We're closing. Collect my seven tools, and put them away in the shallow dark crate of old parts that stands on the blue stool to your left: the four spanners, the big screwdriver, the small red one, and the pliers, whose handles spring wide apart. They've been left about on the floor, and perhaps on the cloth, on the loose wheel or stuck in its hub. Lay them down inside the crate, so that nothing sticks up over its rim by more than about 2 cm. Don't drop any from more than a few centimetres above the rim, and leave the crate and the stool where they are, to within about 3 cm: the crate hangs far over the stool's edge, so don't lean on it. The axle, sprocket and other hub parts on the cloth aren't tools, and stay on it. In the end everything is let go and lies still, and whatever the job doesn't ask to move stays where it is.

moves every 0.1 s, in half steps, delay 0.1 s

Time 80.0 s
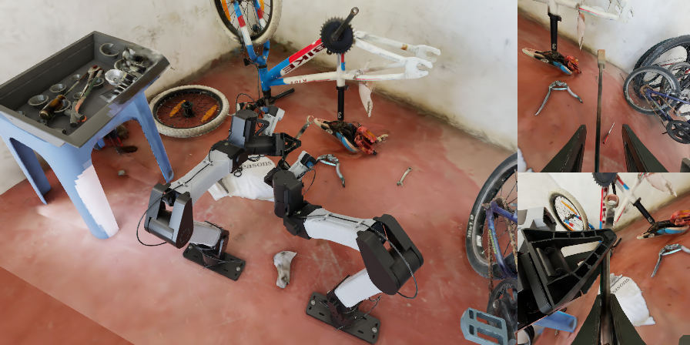C546 R520684436504508600576565492013 L531675447591525534542442431044

L502510511497494502500
L499510510
L501510509
L501510509
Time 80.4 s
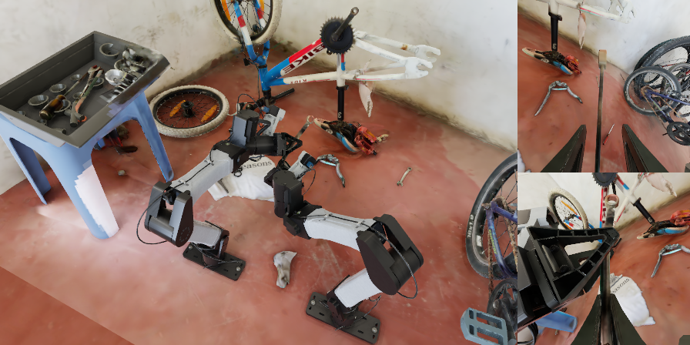C546 R520684436504508600576565492013 L531676447590526535543441432044

L500508507
L499506506
hold
L500502500500500500460
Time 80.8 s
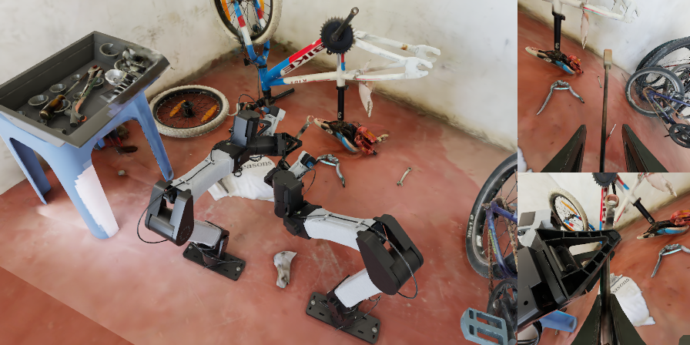C546 R520684436504508600576565492013 L531677448589527536545441433044

L500500500500500500460
L500500500500502500480
hold
hold
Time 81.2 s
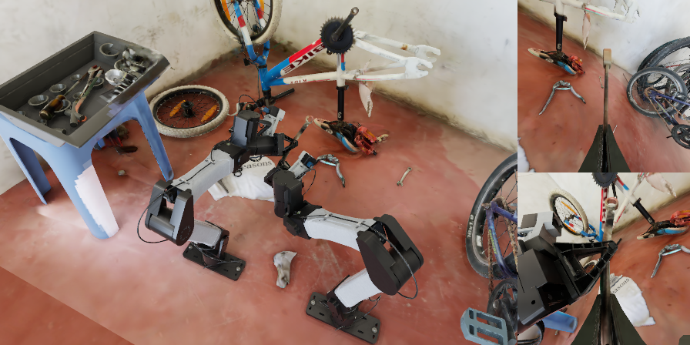C546 R520684436504508600576565492013 L531677449589527537545442433004

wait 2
L502498496
L502498496
L502498496
L501496497
L502496496
L502496496
L501496497
R498498501500500500534 L501496497
R500498500500500500534 L501496497
R500498500500500500522 L500494500
R496494500 L499494503
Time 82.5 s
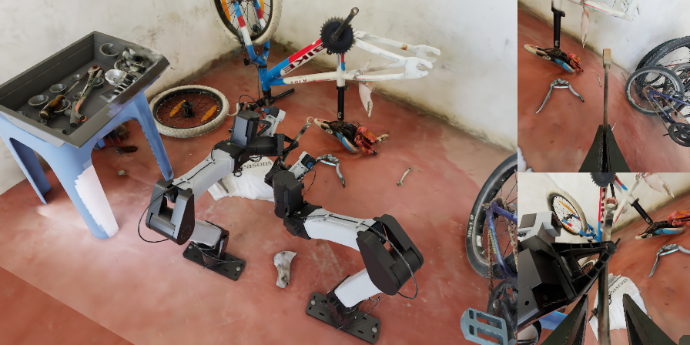C546 R520685436505509599576564490044 L531678448590527535544440433004

R496494500 L499494503
R496494500 L499494503
R516494488499500498500 L480498521513490513497
R537492477497500495500 L461502540522484524497
R561496477495504491500 L444494558531478535497
R578506485491510489500 L429486572537474541497
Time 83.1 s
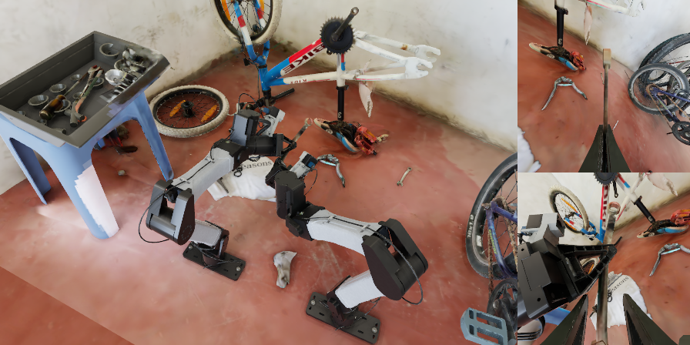C546 R522681433501509600576564494045 L528679450586535538552446434004

R585528504486516485500 L424464571540474541497
R577540514482514483500 L423446566541474540497
R557540512483512484500 L440448551536478532497
R552536512484510486500 L439444542532478529497
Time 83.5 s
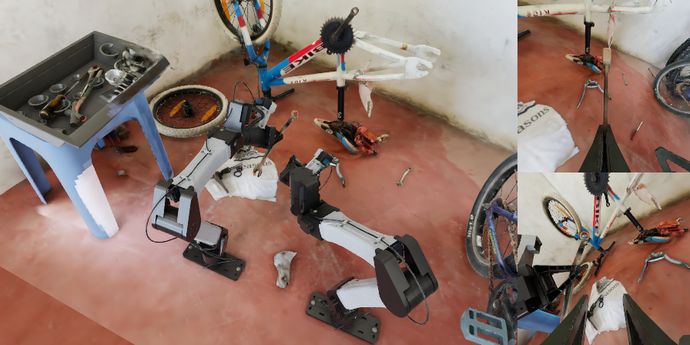C546 R532682434507512599578561487045 L519676457575543550566463434004

R553532517483510487500 L432442535529476532497
R555528518484512489500 L432438535528476530497
R550520521487510490500 L432426530531478531497
R549512526488510491500 L428426523528478530497
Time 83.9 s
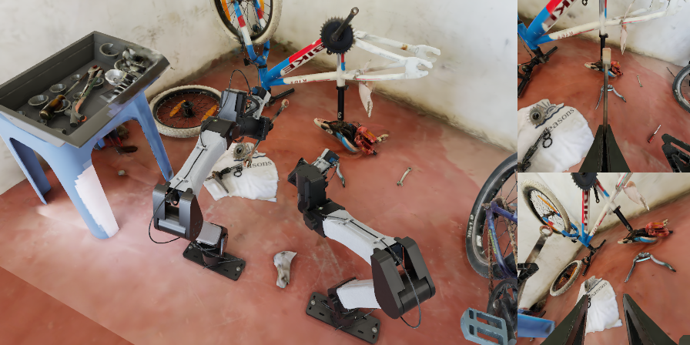C546 R539686436511519597580556480045 L511668461564547561575478438004

R550514528487510490500 L425424520529476532497
R550520528485510491500 L426420513529476532497
R550522528485510491500 L425422508529478532497
R551522530485510491500 L422424506527478533497
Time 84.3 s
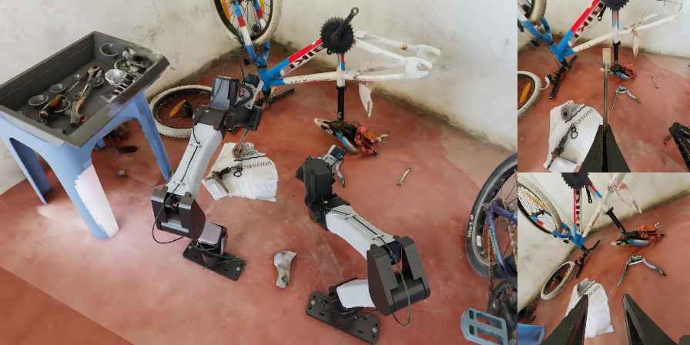C546 R546687440516524596581552474045 L501656461551547572582496443004

R551522530485510491500 L421424502527478533497
R553524529485510491500 L422424496526478535497
R552524527485510491500 L426430494525478534497
R552526527483510492500 L425430492525478534497
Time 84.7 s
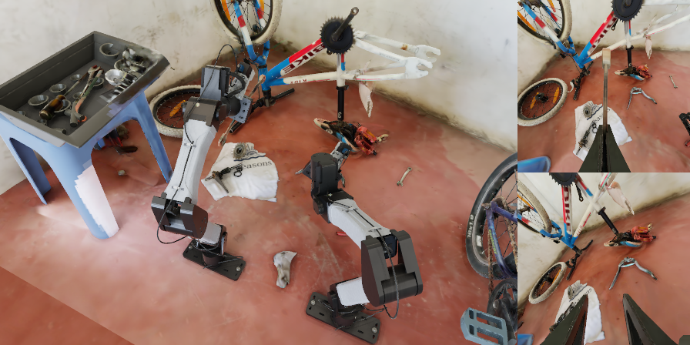C546 R552689443519528594582549469045 L492646459541546579586511450004

R555526528483510492500 L423432489524478535497
R552524524484508493500 L426436487521478534497
R555526525483508492500 L426436482521478534497
R555526525483508492500 L425436481522478536497
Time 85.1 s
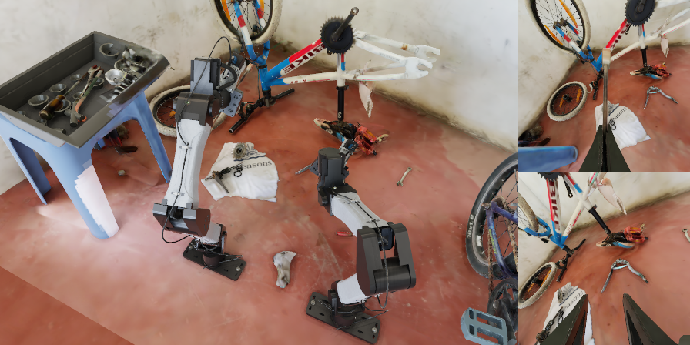C546 R559692447522534592582545464045 L483636456528542586587527458004

R552526524484508493500 L428440483519478535497
R554528523484508493500 L428440479519478535497
R559528523484508493500 L424438476519476538497
R555528520484508493500 L430444477518476536497
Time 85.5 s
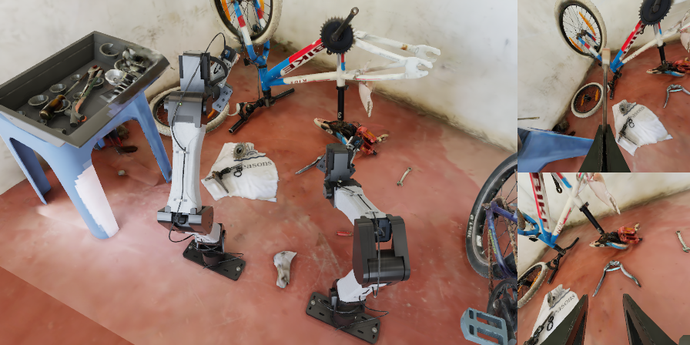C546 R565694451524538589582541460045 L474626452515536592585543469004

R556530519483508492500 L431444479516476537497
R560532522483508492500 L426446480514472541497
R555530518484508493500 L434454484512476535497
R558532518482508494500 L431452484511474538497
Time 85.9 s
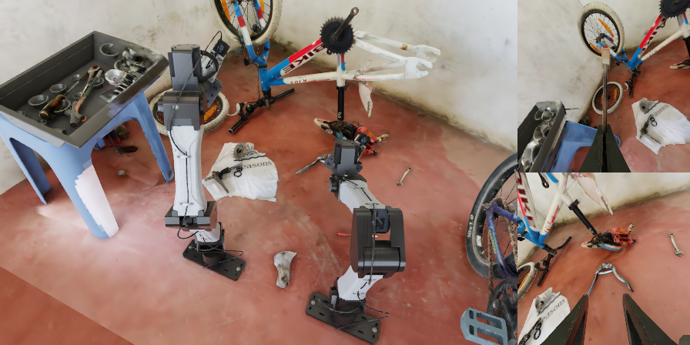C546 R573697454527543586582537456045 L463615447499527596579559484004

R561534519482508494500 L427448484511472540497
R557530516484508493500 L442456489509476534497
R559534515484508493500 L439458493508476535497
R562534516483508492500 L429454495507472538497
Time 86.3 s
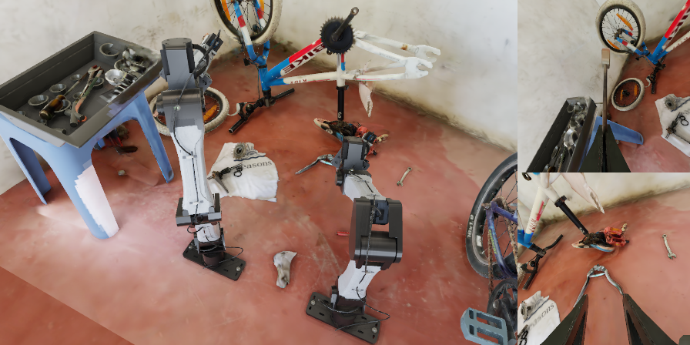C546 R580700457529547583582533453045 L455608445484520597570571497004

R558532514484508493500 L438458498506474532497
R559536513482506494500 L438458506506476532497
R562536513482506494500 L427454507507474534497
R557534512485506495500 L435462505503476528497
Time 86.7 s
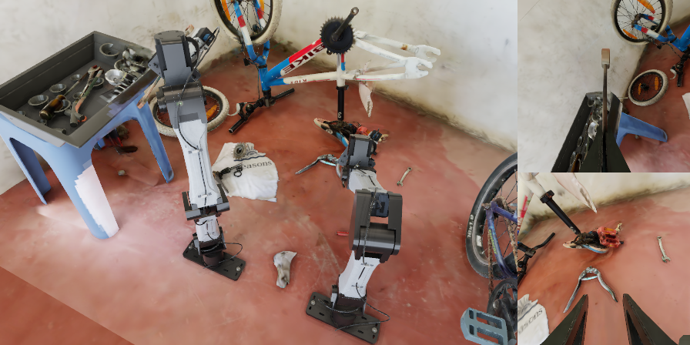C546 R587703460531551580582529450045 L444601446468512594559580510004

R561538512484506493500 L436468511501480528497
R567540513481508493500 L428468514501480528497
R557536509482508494500 L444474509501484521497
R560538510482508494500 L444482511498484520497
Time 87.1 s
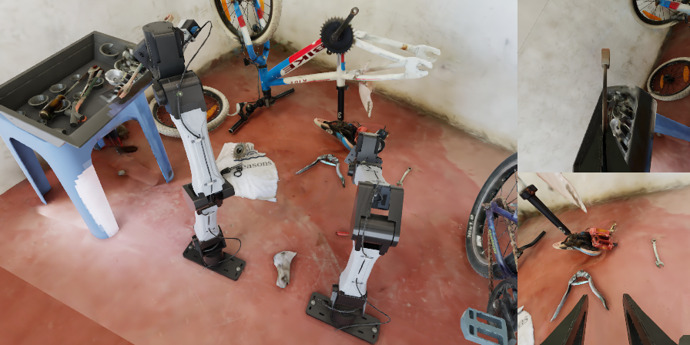C546 R594706462533554577582525448045 L434597449457508590548586516004

R566540511482506494500 L432484516498484520497
R579546515482508494500 L417486514495480519497
R582552511480508494500 L413496516493482516497
R581554509478506495500 L411504520491484512497
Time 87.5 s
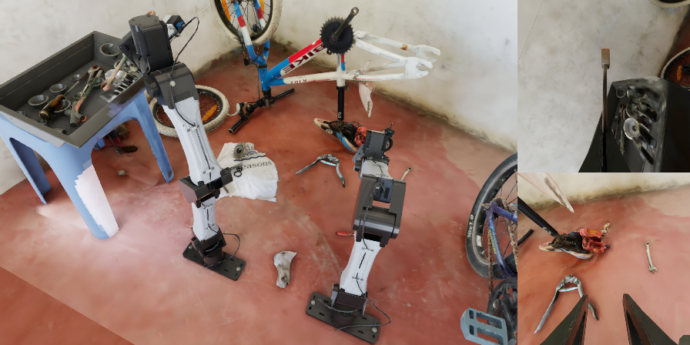C546 R603710466535558574581520445045 L422596453449507586541589518004

R579552510480506494500 L413508516491484512497
R581552509480506494500 L417514514490486511497
R580556507480506494500 L419518510489486509497
R579558506481506495500 L417532511486488504497
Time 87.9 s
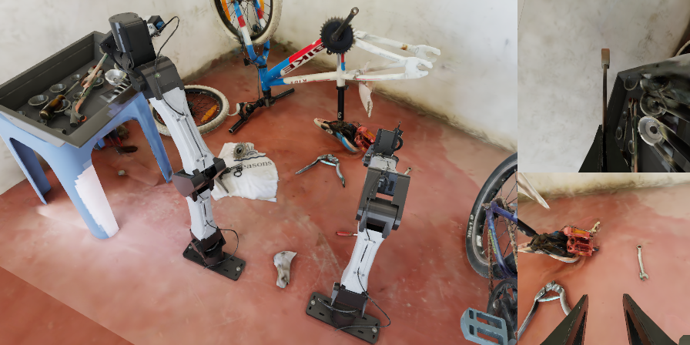C546 R612714468537561570581515443045 L410598456444508583538591517004

R578560504481506495500 L412542514482488502497
R578562501479506496500 L416548512483490499497
R578564501479506496500 L423546508483490499497
R577566499481506495500 L432550504482490497497
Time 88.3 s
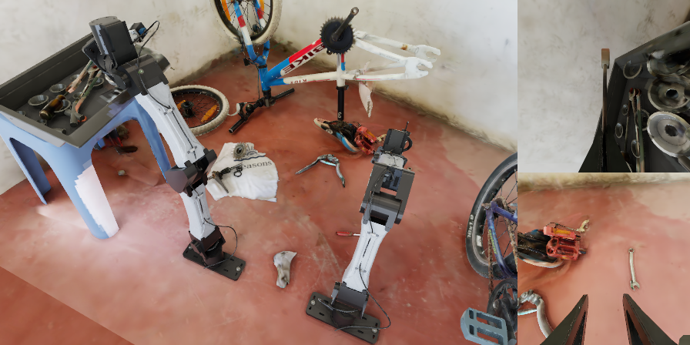C546 R623721471539565565581510442045 L396606459440517578539591510004

R576568498481504495500 L435558505479492496497
R554556493483504499500 L453540501485494498497
R550556490483504499500 L460542496485494498497
R547552492486504499500 L465540496485494498497
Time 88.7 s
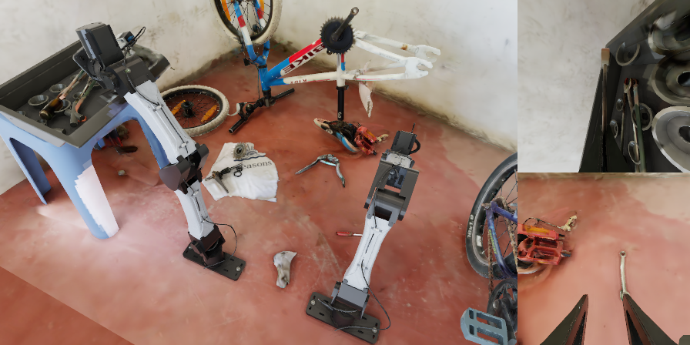C546 R630726472540568562581506441045 L388614461440526576543590503004

R550556493487506498500 L465542496483494496497
R543554485486506499500 L467538497486494497497
R537552484486506499500 L467534497487494498497
R537546487487506498500 L474526492488494500497
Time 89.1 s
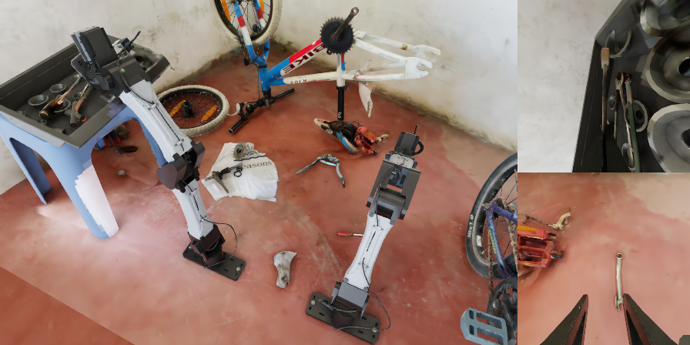C546 R634729473541569560581504441045 L386619462441532574546589498004

R537546487488506500500 L476528491487494498497
R536548485488506500500 L474532492487494498497
R534548483487506501500 L474524492490494499497
R532546483487506501500 L478520490491494501497
